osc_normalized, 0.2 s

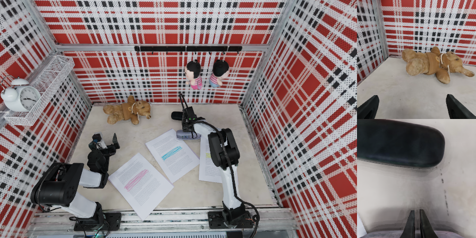R 522 -144 36, 54 2 -84, 4 -100 1, 9. L 376 325 147, 99 16 -5, 16 -99 4, 91. Camera -112 -52 899, 63 -2 -78, -2 -100 1

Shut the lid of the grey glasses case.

[0.000, 0.000, 0.000, 0.000, 0.000, 0.000, 0.83, 0.000, 0.000, 0.000, 0.000, 0.000, 0.000, -1.00]
